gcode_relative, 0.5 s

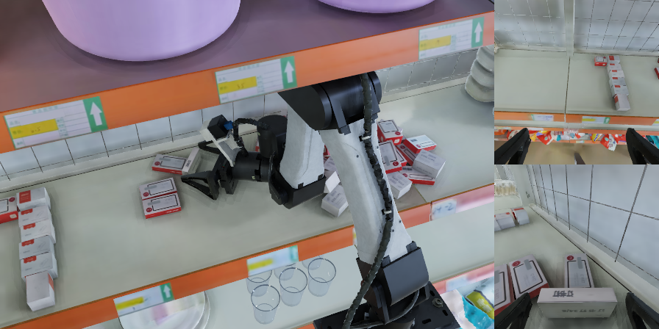R 416 -119 30, 57 80 -19, 81 -58 0, 93. L 109 354 239, 85 0 -53, 2 -100 4, 93. Camera -244 3 737, 64 -22 -73, -33 -94 0

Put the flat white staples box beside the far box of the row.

T1 G91 G1 X6.5 Y3.8 Z33.6 A6.2 B-3.3 C-3.0 S93.2
